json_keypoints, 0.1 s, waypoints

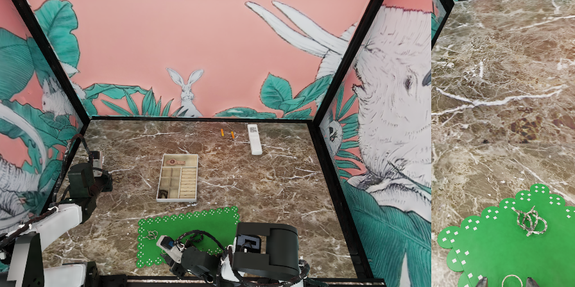R 108 93 38, 38 82 -43, 90 -43 -2, 28. L 358 351 118, 82 17 -55, 13 -99 -12, 24. Camera -111 -60 884, 63 -1 -78, 1 -100 2
{"right": {"points": [62.1, -5.0, 90.2, 85.9, 103.6, 38.9, 129.6, 82.8, 38.0]}, "left": {"points": [259.4, 331.1, 183.2, 360.6, 329.7, 115.1, 355.1, 373.2, 120.3]}}

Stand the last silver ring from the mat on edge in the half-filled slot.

{"right": {"points": [68.0, 1.6, 74.0, 92.0, 107.6, 17.5, 135.9, 86.2, 17.2]}, "left": {"points": [259.3, 330.4, 183.4, 360.8, 329.1, 115.8, 355.2, 372.4, 120.7]}}
